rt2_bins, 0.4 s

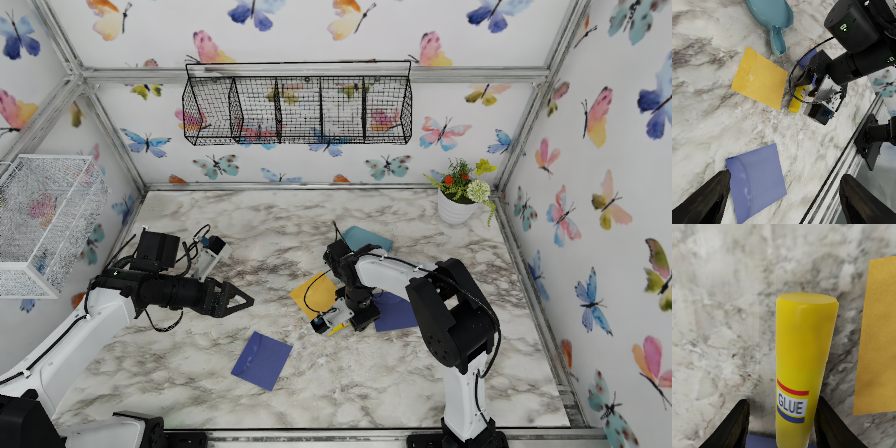R 283 -106 14, -1 0 -100, 87 50 -1, 43. L 253 144 177, 23 -75 -62, -51 -64 58, 75. Camera -126 -58 876, 64 0 -77, 0 -100 0

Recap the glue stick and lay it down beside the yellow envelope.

0 128 128 143 128 128 128 134 128 128 128 128 128 128 47
